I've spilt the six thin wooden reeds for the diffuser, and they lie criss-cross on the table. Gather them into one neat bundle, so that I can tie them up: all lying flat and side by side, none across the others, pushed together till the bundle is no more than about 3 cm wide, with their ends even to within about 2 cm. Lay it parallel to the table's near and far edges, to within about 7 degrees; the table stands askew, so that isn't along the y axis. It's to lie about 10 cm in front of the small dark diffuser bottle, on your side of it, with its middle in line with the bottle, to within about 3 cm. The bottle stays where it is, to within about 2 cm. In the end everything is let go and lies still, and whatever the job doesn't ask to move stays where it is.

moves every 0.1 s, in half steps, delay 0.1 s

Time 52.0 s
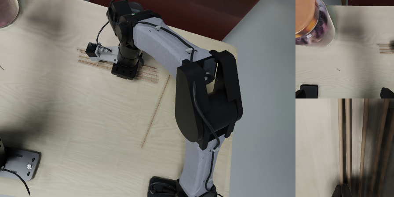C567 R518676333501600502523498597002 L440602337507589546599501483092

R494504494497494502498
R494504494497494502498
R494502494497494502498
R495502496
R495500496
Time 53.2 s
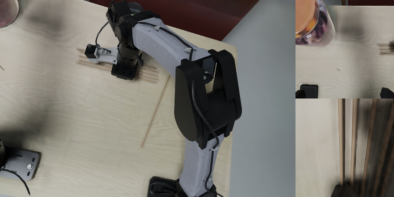C567 R518676332499600500520500598008 L440602337507589546599501483092

hold
hold
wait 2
R500480500
R500464500
R506444494500512500500
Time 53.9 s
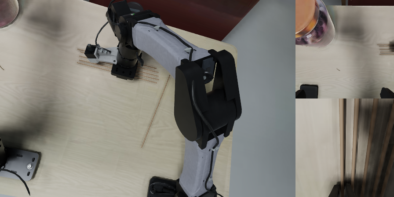C567 R517676332500600500519500598008 L440602337507589546599501483092

R513432487500522500500
R530428469500550500518
R543420460504578502518
R560430446507608503511
R575452432504628502500
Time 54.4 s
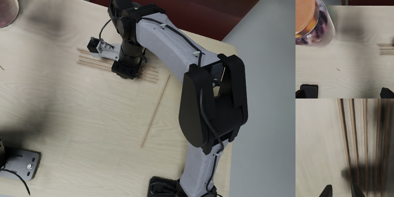C567 R520668328500600498538501592025 L440602337507589546599501483092

R584474428501642502500
R582484435503648501500
R575490446508652502500
R570494457514654503500
R564508463517644503500
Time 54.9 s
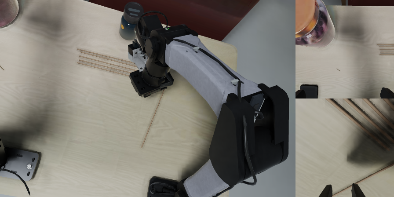C567 R535665312502600494593501536025 L440602337507589546599501483092

R559520466516634502500
R543520479516604502500
R531514489513580501500
R517502503516550502500
R509494511516532502500
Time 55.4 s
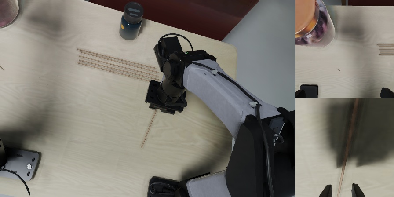C567 R545670302501600493596497473025 L440602337507589546599501483092

R506492513516520502500
R508490512513516501500
R507490510513512501500
R507490507513512501500
R507492507510508501500
